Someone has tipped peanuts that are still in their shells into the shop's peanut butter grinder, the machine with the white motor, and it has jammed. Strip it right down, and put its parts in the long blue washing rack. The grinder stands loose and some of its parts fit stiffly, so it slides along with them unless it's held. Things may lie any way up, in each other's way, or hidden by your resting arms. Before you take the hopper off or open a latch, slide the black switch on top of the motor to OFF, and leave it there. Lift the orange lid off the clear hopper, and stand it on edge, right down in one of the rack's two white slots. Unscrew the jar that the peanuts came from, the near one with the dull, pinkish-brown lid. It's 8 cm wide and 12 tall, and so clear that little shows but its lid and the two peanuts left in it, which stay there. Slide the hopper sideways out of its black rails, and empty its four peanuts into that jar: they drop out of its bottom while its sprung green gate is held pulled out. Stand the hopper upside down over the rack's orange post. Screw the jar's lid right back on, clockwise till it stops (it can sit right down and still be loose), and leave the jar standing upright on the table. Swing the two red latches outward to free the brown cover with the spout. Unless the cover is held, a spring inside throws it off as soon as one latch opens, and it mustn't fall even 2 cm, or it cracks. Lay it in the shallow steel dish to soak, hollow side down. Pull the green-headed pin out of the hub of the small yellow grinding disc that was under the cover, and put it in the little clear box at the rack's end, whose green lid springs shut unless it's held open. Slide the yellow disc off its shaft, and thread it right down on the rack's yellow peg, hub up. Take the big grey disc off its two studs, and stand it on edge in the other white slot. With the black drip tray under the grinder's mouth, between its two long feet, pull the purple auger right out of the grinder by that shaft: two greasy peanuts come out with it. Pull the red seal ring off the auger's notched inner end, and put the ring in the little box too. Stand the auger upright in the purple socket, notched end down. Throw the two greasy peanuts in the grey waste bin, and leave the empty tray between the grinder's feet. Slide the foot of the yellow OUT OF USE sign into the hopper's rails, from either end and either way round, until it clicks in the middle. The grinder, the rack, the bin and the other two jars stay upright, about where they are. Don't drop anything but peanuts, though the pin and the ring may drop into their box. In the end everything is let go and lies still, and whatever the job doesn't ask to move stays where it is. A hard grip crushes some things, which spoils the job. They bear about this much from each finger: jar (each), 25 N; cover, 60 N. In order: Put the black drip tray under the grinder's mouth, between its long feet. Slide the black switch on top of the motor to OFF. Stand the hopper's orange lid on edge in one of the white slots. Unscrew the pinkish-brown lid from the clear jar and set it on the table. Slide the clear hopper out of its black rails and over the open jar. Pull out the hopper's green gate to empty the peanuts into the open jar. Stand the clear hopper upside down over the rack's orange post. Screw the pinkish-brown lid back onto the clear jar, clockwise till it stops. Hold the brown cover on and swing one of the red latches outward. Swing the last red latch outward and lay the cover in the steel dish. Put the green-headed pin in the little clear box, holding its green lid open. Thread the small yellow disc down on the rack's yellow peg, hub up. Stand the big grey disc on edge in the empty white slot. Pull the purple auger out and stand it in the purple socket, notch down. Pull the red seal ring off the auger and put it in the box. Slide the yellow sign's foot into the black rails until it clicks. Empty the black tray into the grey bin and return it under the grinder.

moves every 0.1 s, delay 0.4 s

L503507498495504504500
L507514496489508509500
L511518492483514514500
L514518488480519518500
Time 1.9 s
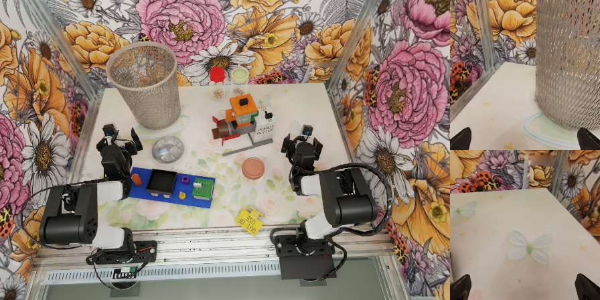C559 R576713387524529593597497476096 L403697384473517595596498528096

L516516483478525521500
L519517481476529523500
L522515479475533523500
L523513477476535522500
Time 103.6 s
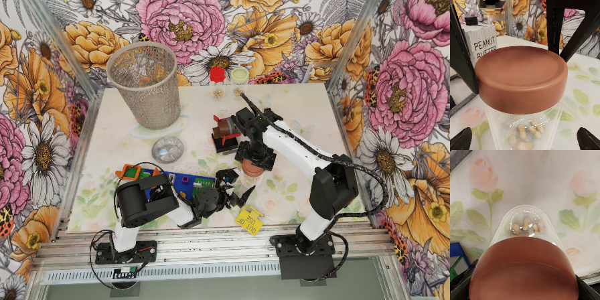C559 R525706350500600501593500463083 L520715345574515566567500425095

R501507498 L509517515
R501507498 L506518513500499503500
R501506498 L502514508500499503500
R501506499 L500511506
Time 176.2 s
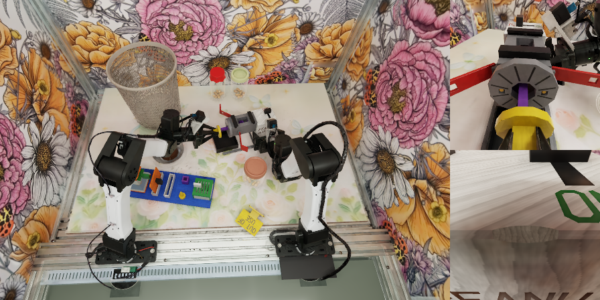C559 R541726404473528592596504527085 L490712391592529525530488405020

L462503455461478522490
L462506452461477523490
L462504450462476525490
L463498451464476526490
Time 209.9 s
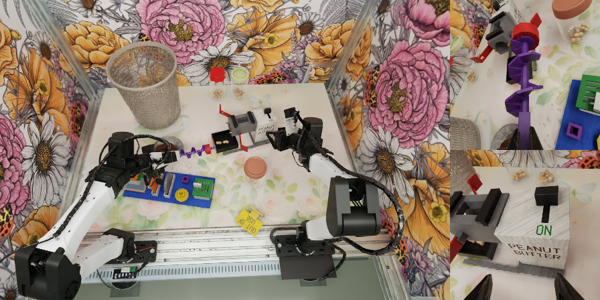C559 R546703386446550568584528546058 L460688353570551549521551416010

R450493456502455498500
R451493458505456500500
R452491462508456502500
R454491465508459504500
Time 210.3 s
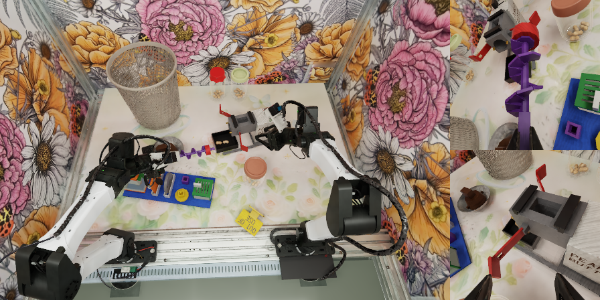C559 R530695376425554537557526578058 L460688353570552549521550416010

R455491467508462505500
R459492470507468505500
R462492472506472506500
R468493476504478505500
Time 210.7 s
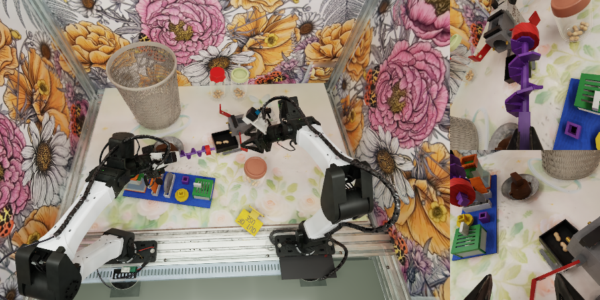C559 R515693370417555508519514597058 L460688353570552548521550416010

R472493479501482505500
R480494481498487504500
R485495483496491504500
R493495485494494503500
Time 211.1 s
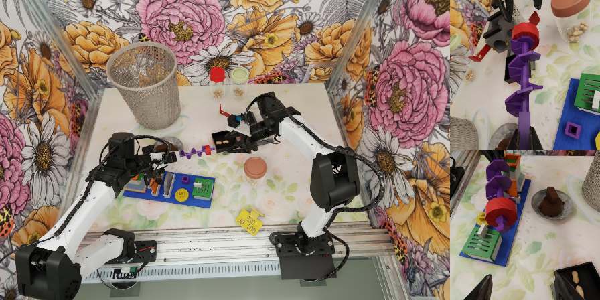C559 R501692366416553490489502599058 L460688353570552548521550416010

R498495487494496502500
R500495489494497502500
R501495488493498502500
R501496487492498502500
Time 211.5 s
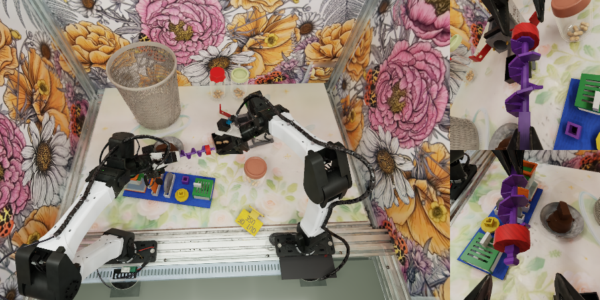C559 R495692364416552484480497598058 L460688353570552549521550416010

R501496487492498502500
R502497489493498502500
R501497492495499501500
R501498495497500501500
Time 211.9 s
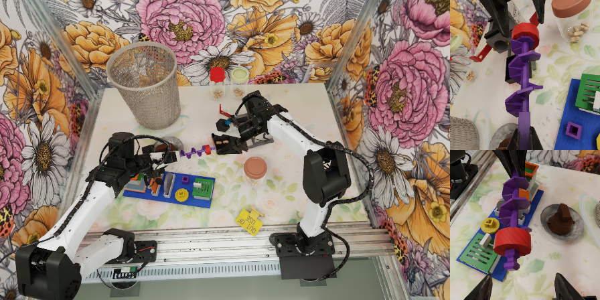C559 R495692364416552483478497598058 L460688353570552549521551416010

R501499498
hold
hold
hold
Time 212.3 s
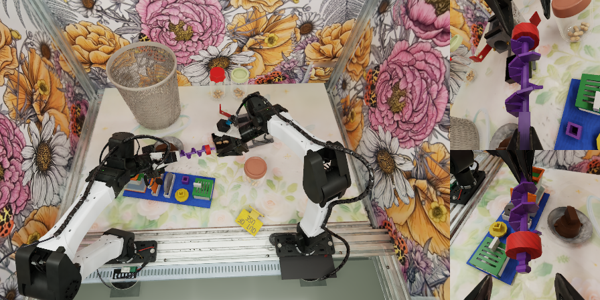C559 R495691361416550479477502597058 L460688353570552549521551416010

R494499501
R487498502
R481498500
R478498500
R480500501
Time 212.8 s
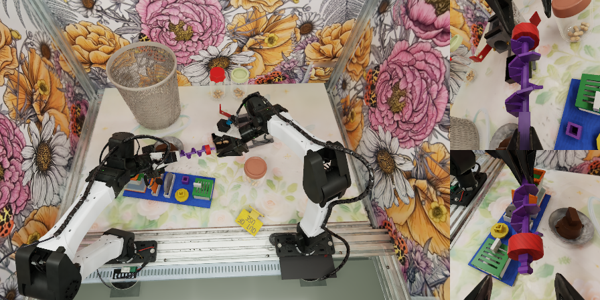C559 R495691361415549479477503597058 L460688353570552549521551416010

R483501501
R490503504502502498500
R495504505502502498500
R499505506502502498500
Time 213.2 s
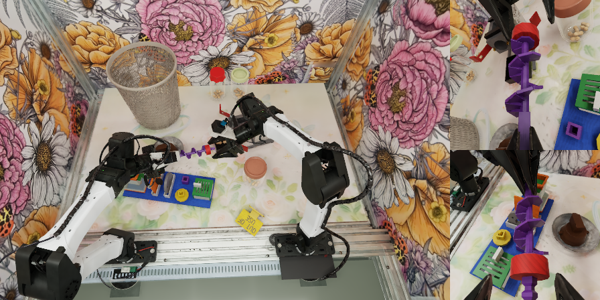C559 R490690359415548476475504597058 L460688353570552549521551416010

R499505506503502498500
R499505506503502498500
R499505505503502497500
R500505504502501498500
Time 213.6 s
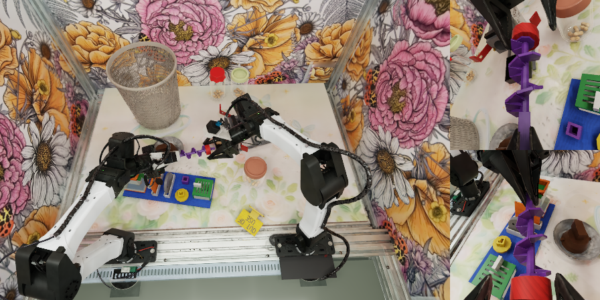C559 R486689358415547476475504597058 L460688353570552549521551416010

R500504502
R500503501
R499502501
R499502500
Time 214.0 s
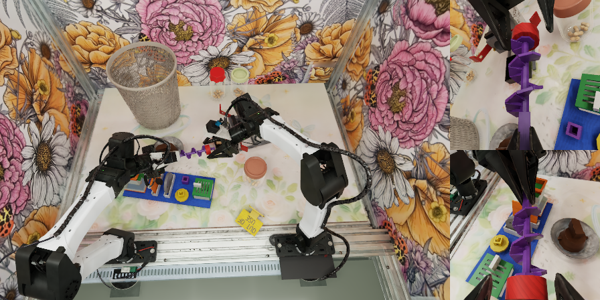C559 R486690359415548478476503597058 L460688353570552549521551416010

R500502500
hold
hold
hold
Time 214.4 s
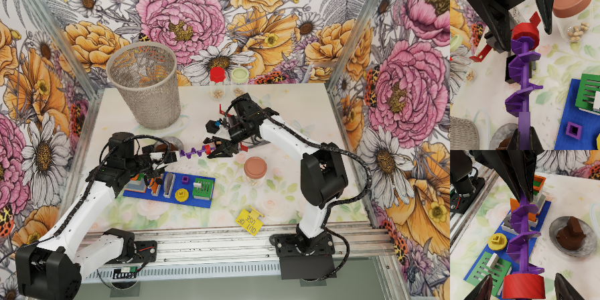C559 R486690359416549479477502597058 L460688353570552549521551416010

hold
hold
R500499500500500500460
R500499500500500500460
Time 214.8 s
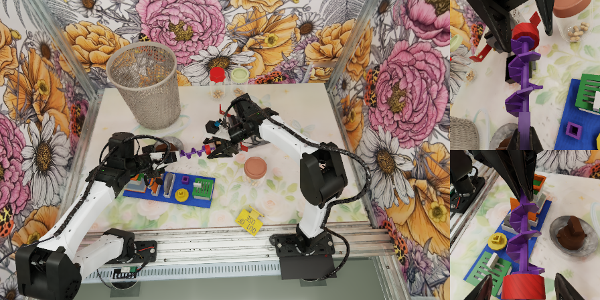C559 R486691359416549479477502597058 L460688353570552549521551416010

R500499500500500500461
R500499499500500500467
R500499499500500500467
R500499499500500500467
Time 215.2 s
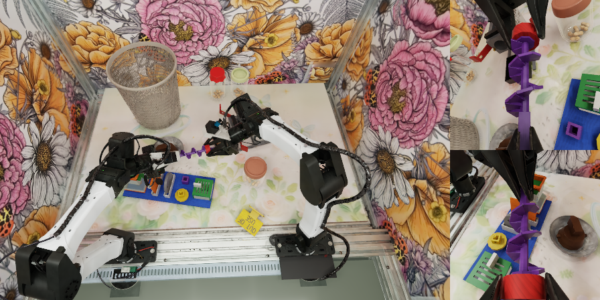C559 R486691359416549479477502597037 L460688353570552549521551416010

R506504504499503497490 L494505501498497503491
R512508508499505494490 L488511502496494505491
R516510510499507493490 L484514502495492507491
R520512511499508491490 L480517503494490508491
R523513513499508491490 L478518502494490508491
R524512513499507492490 L476517501494490508491
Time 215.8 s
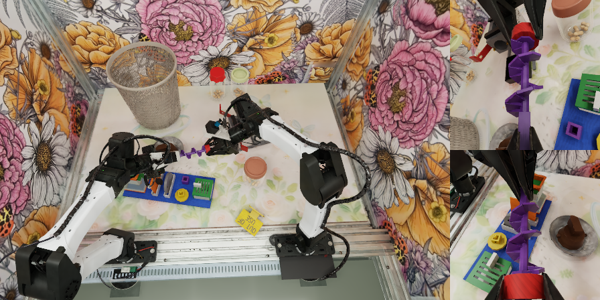C559 R486691359416550479477503597034 L460688353570552549521551416010

R522508509499505494490 L478515499495492507491
R519506505499503496490 L479512497496494506491
R514501500500500499490 L484507495497498503491
R510499498500498501490 L489502493499501501491
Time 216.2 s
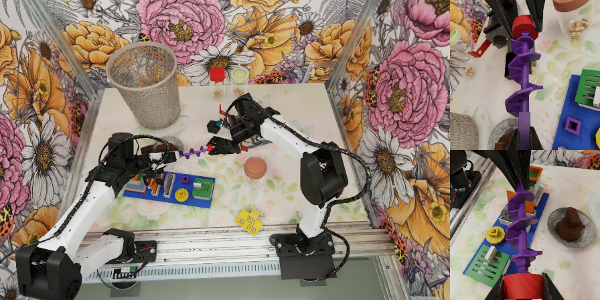C559 R489693361417553481480504598034 L458689353568554549522550416010

R508496496500497502490 L492498491500503499491
R507493495500496504490 L495494489501505498491
R505490494500495506490 L497493488501507497491
R504488494500495507490 L498492488501508496491
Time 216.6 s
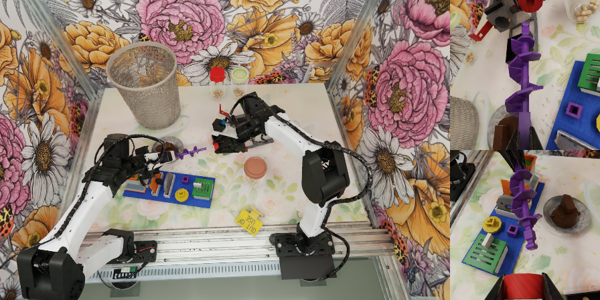C559 R494694363419556484483505599034 L452692354563558552525549416010

R503487495500496507490 L498492490501507496491
R502487497500496507490 L497490492501505496491
R501488498500497506490 L499491494501504497491
R501490499500498505490 L500492495501502498491
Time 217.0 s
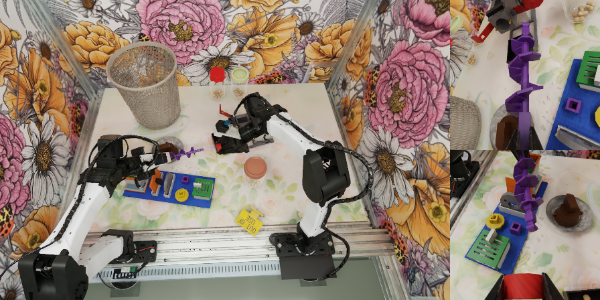C559 R496694362418554481480504598034 L450691352566555551522550416010

R500492499499499503490 L501492496
R500493499499500503490 L501493496
R500493500 L500494497
R501495500 L500495497
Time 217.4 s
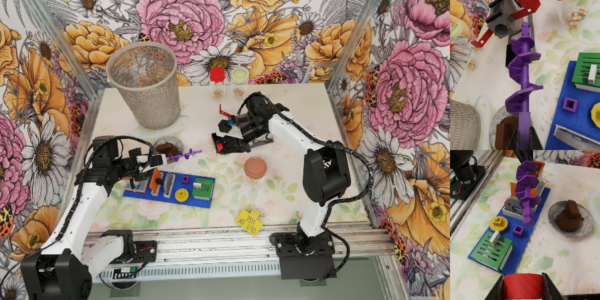C559 R497692362417552479477502597034 L449690351570553549521550416010

R501496500 L500495498
R500497500 L500495499
R500498500 L500496500
R500498500
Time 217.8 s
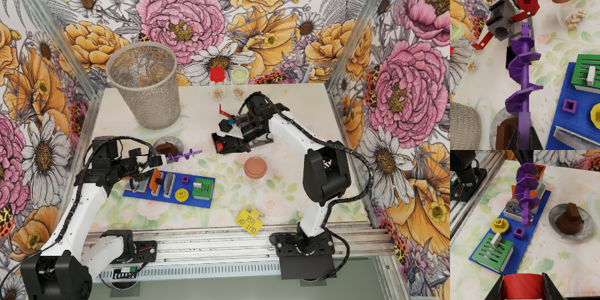C559 R497692361416550479477502597034 L449689350570552549521551416010

hold
hold
R496495503501503502490 L500501499494497497491
R493491505502506504490 L500502498488495495491
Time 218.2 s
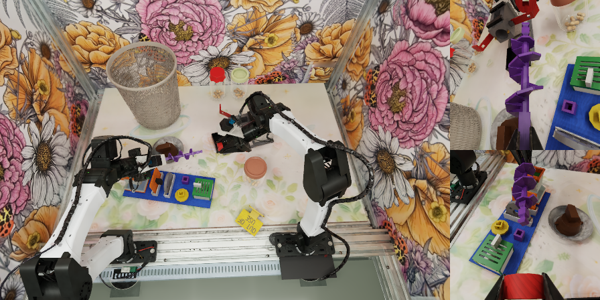C559 R497691362416549478477503597034 L449688350570552549521551416010

R490486504504510507490 L501503496480490491491
R489482500504512509490 L501504494474487488491
R487478495504514512490 L502506492467483485491
R486475495504515514490 L504506491462481483491
R487478494503515515490 L504504491460480483491
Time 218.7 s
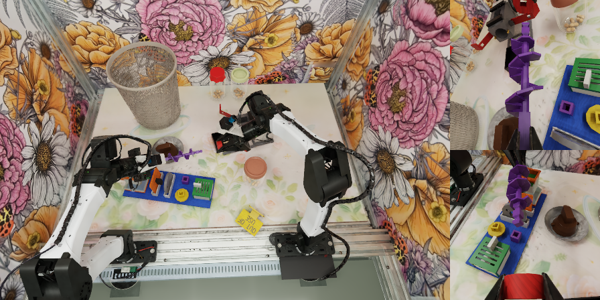C559 R496690363414547483482501598034 L449688350570553548525545414010

R487479496503515515490 L505504491459479483491
R488483498503513514490 L505503491458478484491
R489485499502512513490 L506503490458478484491
R490488500502510511490 L506502490458477485491
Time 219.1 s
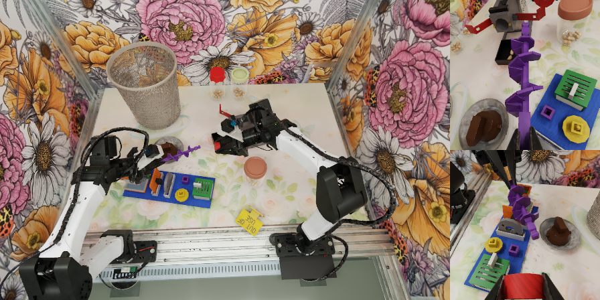C559 R494685358408539492491500600034 L449688348571555544542518411010

R491490500502509510490 L506502490458477485491
R493493501502508507490 L506501491458477486491
R495495501502507505490 L506501492458477487491
R497496503503506503490 L506500492458477488491
